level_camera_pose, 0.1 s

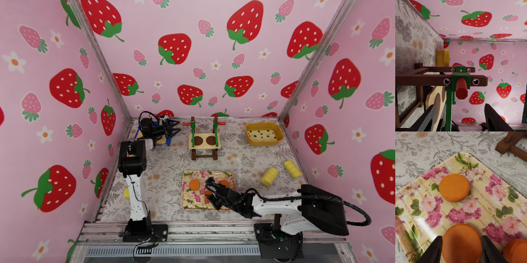R 62 835 284, -55 67 50, 68 0 73, 50. L -120 723 642, 94 0 33, 0 -100 2, 62. Camera 893, 0 77 64, 100 0 0
R516709321445567550568500573050 L470681410594500533500400502062

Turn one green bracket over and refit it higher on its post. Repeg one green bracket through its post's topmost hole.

R513703325447561559564483575050
